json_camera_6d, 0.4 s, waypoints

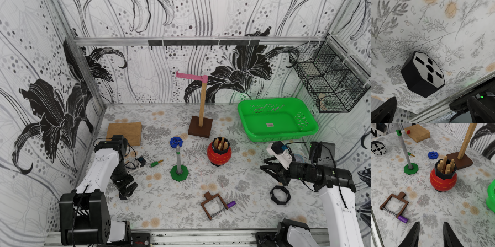R 294 152 750, -65 -3 76, 61 -61 50, 32. L -259 258 842, -6 72 69, 70 53 -48, 91. Camera 919, 0 -63 -78
{"right": {"position": [0.294, 0.152, 0.750], "rotation": [-0.451, -0.790, -0.415, 0.610, -0.613, 0.502], "gripper": 0.032}, "left": {"position": [-0.259, 0.258, 0.842], "rotation": [0.711, -0.456, 0.535, 0.700, 0.527, -0.481], "gripper": 0.091}}

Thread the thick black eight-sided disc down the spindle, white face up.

{"right": {"position": [0.294, 0.152, 0.750], "rotation": [-0.451, -0.790, -0.415, 0.610, -0.613, 0.502], "gripper": 0.032}, "left": {"position": [-0.258, 0.255, 0.852], "rotation": [0.935, -0.121, 0.333, 0.306, 0.749, -0.587], "gripper": 0.091}}
